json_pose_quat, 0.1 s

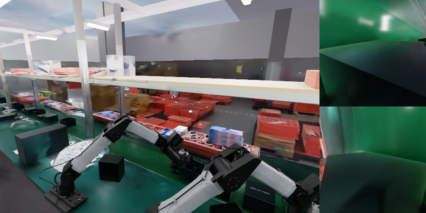R 439 -671 31, 68 -24 -69, -70 6 -71, 94. L 438 -185 30, 18 -68 -71, 3 -72 70, 94. Camera -316 -467 593, 83 51 -24, 53 -85 0
{"right": {"position": [0.439, -0.671, 0.031], "rotation": [0.197, -0.597, 0.700, -0.338], "gripper": 0.094}, "left": {"position": [0.438, -0.185, 0.030], "rotation": [0.373, 0.923, 0.047, 0.081], "gripper": 0.094}}

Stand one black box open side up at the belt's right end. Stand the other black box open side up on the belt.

{"right": {"position": [0.427, -0.673, 0.042], "rotation": [0.201, -0.593, 0.690, -0.363], "gripper": 0.095}, "left": {"position": [0.450, -0.174, 0.041], "rotation": [0.398, 0.910, 0.043, 0.109], "gripper": 0.095}}
